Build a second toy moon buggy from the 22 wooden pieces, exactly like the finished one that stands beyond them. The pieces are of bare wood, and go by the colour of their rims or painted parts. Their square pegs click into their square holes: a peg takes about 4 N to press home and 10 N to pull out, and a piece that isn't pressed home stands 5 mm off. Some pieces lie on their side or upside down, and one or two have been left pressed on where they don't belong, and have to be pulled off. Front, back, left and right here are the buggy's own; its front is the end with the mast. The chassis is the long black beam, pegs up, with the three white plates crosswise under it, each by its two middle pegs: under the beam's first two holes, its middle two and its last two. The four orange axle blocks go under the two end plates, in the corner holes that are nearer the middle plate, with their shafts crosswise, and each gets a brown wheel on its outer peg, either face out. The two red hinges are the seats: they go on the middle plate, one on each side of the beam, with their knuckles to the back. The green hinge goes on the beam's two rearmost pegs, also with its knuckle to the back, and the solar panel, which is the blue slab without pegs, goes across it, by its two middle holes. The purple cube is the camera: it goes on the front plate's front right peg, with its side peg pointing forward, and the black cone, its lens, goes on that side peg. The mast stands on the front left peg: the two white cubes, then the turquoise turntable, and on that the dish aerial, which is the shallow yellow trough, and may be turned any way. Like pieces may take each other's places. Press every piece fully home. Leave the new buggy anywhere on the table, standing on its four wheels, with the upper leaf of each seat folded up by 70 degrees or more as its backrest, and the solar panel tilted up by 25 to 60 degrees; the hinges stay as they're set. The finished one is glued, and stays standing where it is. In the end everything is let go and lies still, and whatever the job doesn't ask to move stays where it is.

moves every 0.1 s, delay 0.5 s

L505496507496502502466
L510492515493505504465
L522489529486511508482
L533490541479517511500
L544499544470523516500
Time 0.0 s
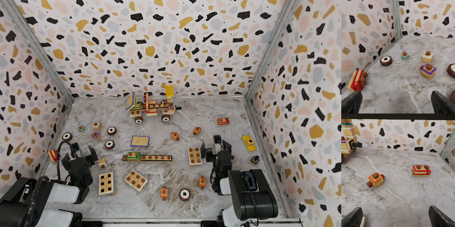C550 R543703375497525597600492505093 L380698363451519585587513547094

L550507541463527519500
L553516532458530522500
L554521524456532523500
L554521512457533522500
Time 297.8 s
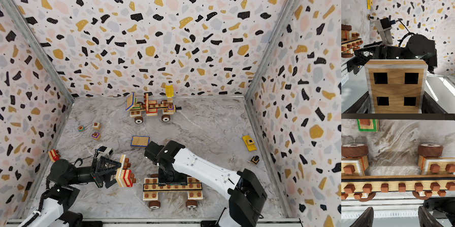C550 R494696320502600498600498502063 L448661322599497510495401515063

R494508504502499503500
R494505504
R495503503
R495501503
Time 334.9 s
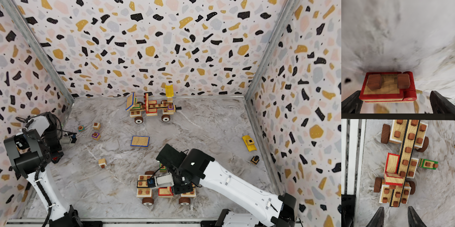C550 R496680316479597514480481596034 L337719364472592473563497423090

L498502505
L498502504
L498500504
L498499504502500501492
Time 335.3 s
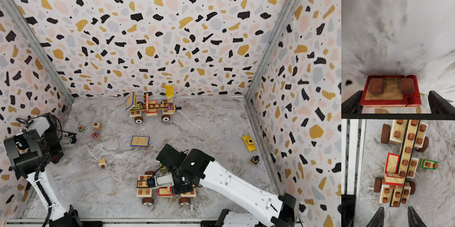C550 R496680316479597514480481596034 L336719365471592474563498422080

L498498504502500501492
L499498503
L500498502
L500498501
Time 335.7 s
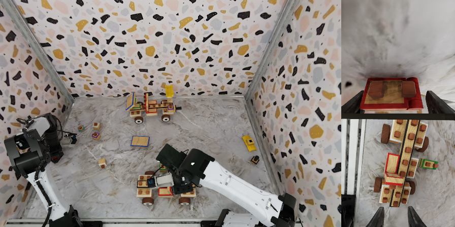C550 R496680316479597514480481596034 L336720365471592474563498422079

L500498501
L500498501500500500460
L500498501500500500460
L500498500500500500460
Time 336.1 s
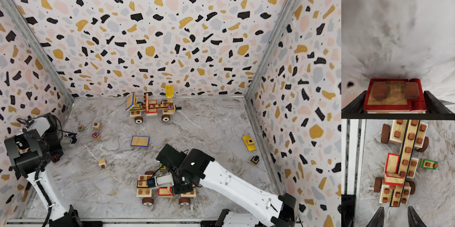C550 R496680316479597514480481596034 L336721366471592475563499422072

L501500498499500500460
L501500498499500500460
L501500498
L501500498
L501500498
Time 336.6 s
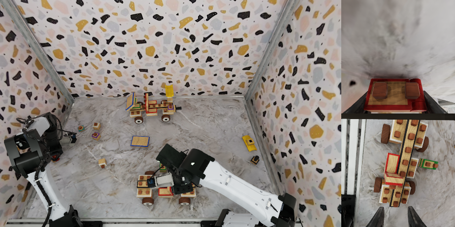C550 R496680316479597514480481596034 L336720366470592476563500422063

L501500498
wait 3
L503490497
L504479496
L511459486
L517439478
L538438491509502496490
L560450505514505491490
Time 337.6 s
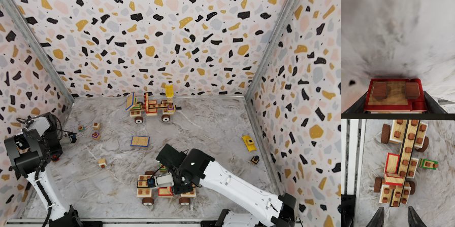C550 R496680316479597514480481596034 L336720366470592475563499422063

L579481526516508483490
L587503540517509477490
L587512547518509474490
L586511550520508473490
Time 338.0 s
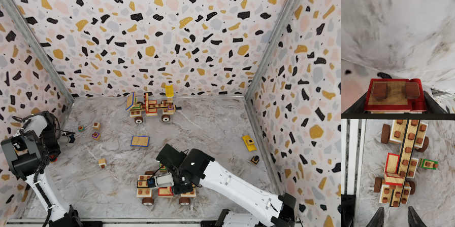C550 R496680316479597514480481596034 L339707361470592476563500422063

L589509550520509472490
L593507549519510470490
L596505545517511469490
L598505541515512468490
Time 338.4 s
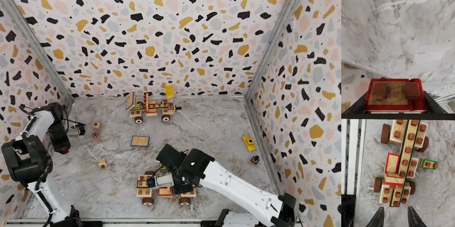C550 R496680316479597514480481596034 L363702370483598492553502415063

L601503534513513467490
L603499530512514466490
L605494522511515465490
L606490517509517465490
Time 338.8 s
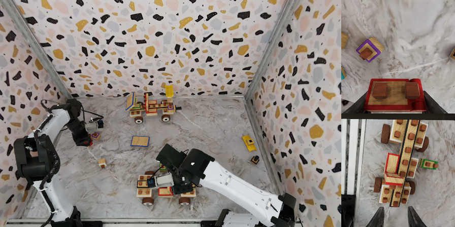C550 R496680316479597514480481596034 L389704382507599508543504410063

L607487509507518464490
L607484503506519463490
L606478497505520463490
L605473492505521462490
